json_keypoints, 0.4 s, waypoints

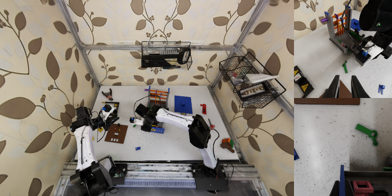R 249 99 88, 6 25 -97, 99 -16 2, 6. L 247 265 242, 57 -70 -43, -78 -63 0, 20. Camera -127 70 889, 63 1 -78, 1 -100 -1
{"right": {"points": [242.2, 68.5, 203.4, 236.6, 100.9, 87.3, 262.1, 96.9, 87.8]}, "left": {"points": [179.1, 349.8, 293.9, 231.5, 253.0, 242.2, 262.3, 277.7, 242.2]}}

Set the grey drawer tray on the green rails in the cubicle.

{"right": {"points": [254.6, 63.8, 199.9, 249.7, 94.5, 83.6, 269.5, 91.4, 83.6]}, "left": {"points": [179.2, 349.8, 294.0, 231.3, 252.8, 242.3, 262.7, 278.0, 242.3]}}
